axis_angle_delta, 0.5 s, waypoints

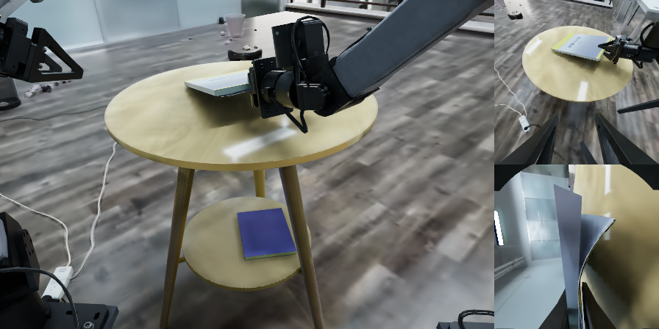R 429 41 63, 86 45 -23, -19 -14 -97, 16. L 236 305 152, 68 -47 -56, -53 -85 8, 55. Camera -240 -1 290, 85 8 -52, 7 -100 -3

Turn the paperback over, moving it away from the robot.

right position: 0.5 -0.2 2.8; rotation: 0.60 -0.76 -0.24 5.7; gripper: 0.0
left position: 0.0 0.0 0.0; gripper: 5.5
